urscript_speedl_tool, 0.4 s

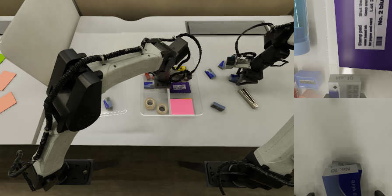R 436 524 343, -12 99 1, 32 3 95, 62. L 67 514 314, 11 97 23, 0 23 -97, 28. Camera 548, -1 91 42, 100 1 0

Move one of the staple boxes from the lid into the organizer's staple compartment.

speedl(in_tool([0.001, 0.001, 0.002, 0.00, 0.00, 0.00]), a=5) # right
rq_move(86) # right
speedl(in_tool([-0.001, 0.001, 0.003, 0.00, 0.00, 0.00]), a=5) # left
rq_move(218) # left
